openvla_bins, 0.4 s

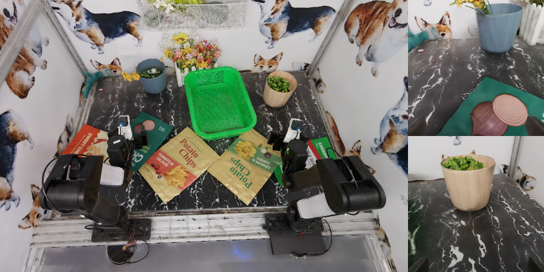R 328 -23 904, 16 -72 68, 99 15 -8, 93. L -294 -31 911, -8 -69 72, 100 -3 8, 93. Camera 868, 0 -51 -86

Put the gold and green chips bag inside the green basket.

115 130 112 107 128 142 109 128 128 128 128 128 128 255
